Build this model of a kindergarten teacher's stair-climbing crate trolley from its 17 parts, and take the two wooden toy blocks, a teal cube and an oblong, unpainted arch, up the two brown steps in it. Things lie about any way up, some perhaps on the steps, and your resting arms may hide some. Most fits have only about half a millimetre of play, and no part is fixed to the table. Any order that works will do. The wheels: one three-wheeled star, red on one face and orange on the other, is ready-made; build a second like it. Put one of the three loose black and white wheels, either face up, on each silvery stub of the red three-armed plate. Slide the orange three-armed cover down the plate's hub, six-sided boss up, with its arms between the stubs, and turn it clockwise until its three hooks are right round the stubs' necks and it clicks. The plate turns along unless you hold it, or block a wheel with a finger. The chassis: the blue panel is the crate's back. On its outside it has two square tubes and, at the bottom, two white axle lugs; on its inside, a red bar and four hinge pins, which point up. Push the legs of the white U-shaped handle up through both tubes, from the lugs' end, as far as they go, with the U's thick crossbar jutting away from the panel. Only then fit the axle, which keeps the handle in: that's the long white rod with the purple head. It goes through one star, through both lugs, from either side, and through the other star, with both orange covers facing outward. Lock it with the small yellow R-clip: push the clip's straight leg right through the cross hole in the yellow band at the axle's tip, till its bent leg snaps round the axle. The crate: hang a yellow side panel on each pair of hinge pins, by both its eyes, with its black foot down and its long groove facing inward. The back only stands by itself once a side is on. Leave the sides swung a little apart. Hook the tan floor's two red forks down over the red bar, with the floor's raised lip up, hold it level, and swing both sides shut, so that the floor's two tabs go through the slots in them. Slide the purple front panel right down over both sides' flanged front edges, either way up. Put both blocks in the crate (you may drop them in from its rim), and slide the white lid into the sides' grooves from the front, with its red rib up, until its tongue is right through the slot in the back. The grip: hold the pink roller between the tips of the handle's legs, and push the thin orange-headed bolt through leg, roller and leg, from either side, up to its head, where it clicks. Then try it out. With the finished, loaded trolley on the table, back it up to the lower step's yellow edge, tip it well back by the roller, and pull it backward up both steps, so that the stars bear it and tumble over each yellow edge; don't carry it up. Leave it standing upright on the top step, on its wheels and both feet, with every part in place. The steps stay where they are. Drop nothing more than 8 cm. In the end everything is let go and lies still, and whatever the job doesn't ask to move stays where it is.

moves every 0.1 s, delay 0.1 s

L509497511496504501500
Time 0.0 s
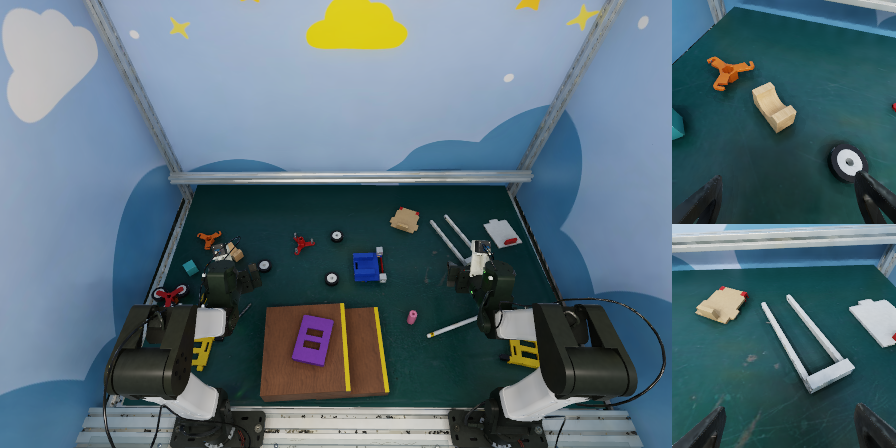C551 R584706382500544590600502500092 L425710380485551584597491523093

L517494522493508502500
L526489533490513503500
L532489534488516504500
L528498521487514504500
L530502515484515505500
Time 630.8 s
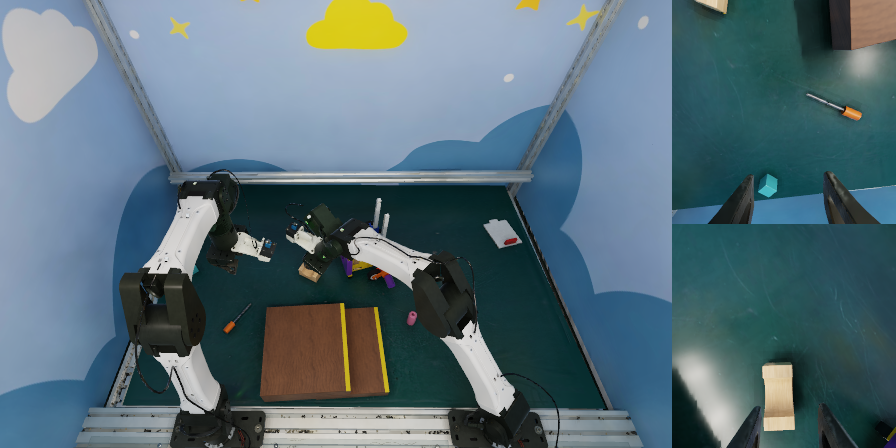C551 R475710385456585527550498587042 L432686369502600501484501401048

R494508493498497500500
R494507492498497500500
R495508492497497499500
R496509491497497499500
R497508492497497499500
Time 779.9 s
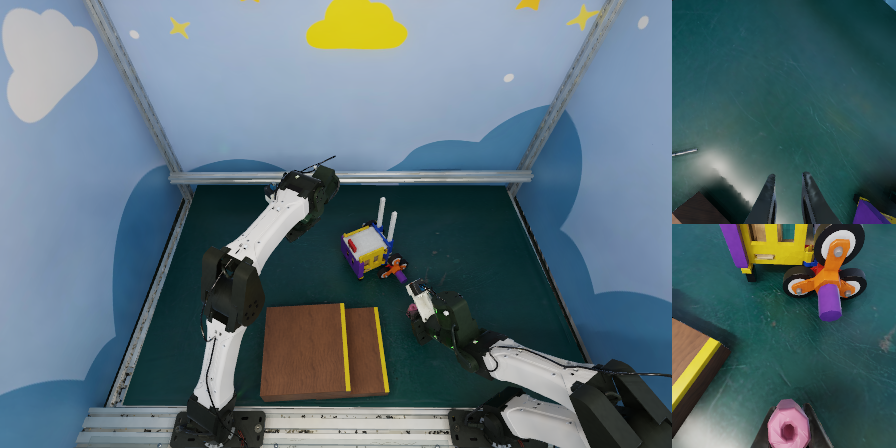C551 R543712350462566565586500551020 L464684393463586533569502572017

R505509492494500496490
R504508493495500497490
R503505495497500498490
R502504497
R502503497
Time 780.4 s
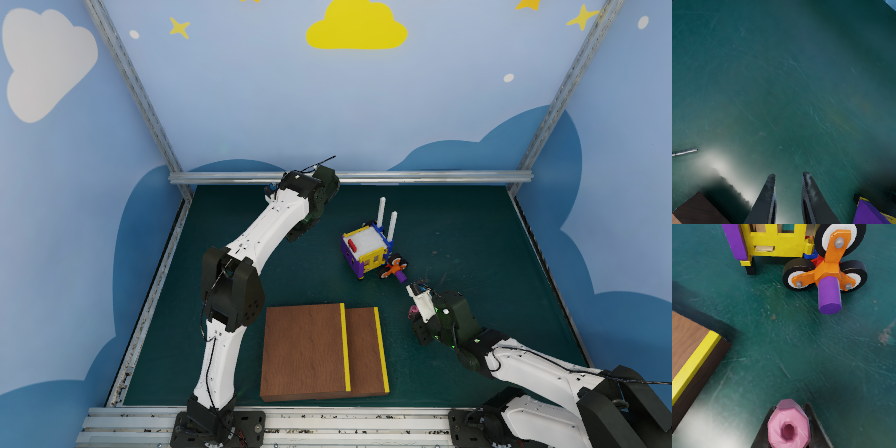C551 R544714348464569562586500551020 L464684393463586533569502572017

R501502498
hold
hold
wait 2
L492501497496504501500
L485502493493508502500
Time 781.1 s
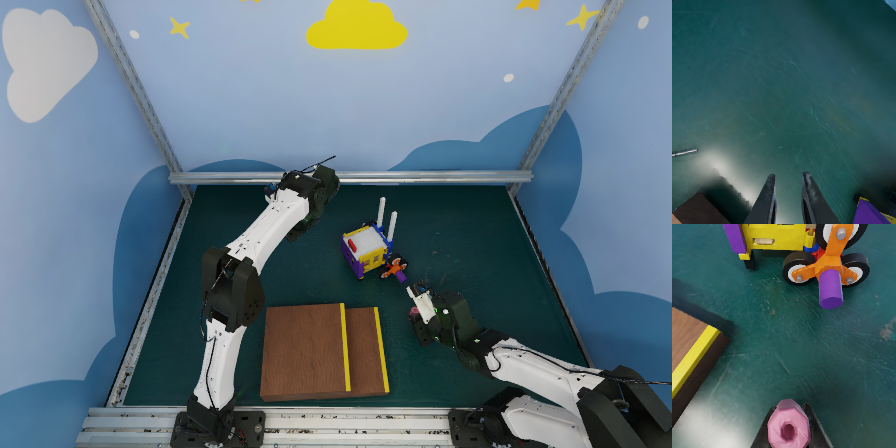C551 R544714348464570562586500551020 L464684393462587533570503572017

L476503489489513502500
L471502488486516501500
L470503487485519500500
L472505485484522499500
L475509481483524498500
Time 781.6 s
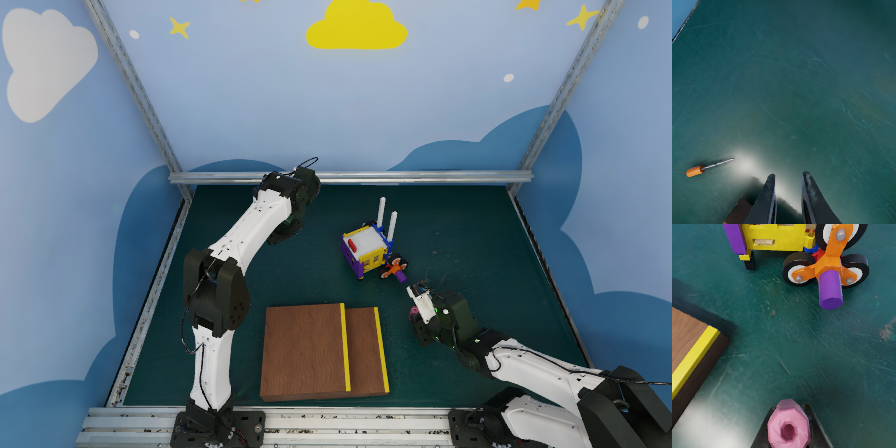C551 R544714348464570562586500551020 L451685387462589524579517559017

L477510481484525497500
L478510480485526496500
L479511480485526495500
L481512479486527495500
L482513479487527494500
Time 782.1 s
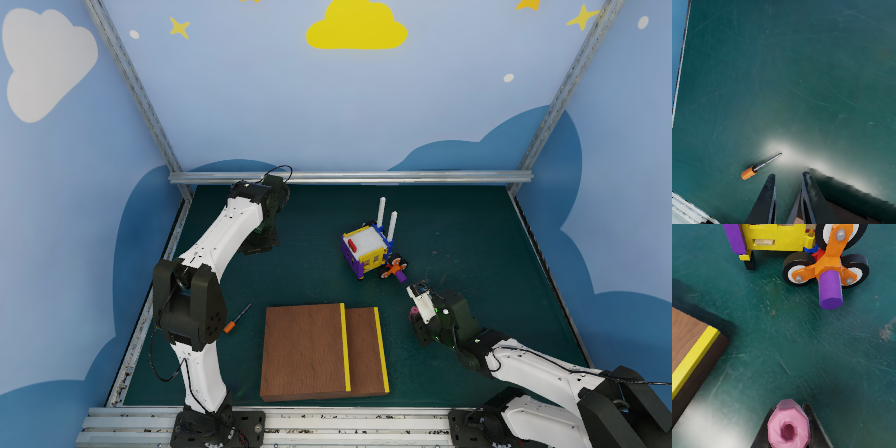C551 R544714348464570562586500551020 L439688376469594514591526531017

L484514477487528493500
L485514477488528492500
L487515477489528491500
L489517476490528491500
L491519475491528490500
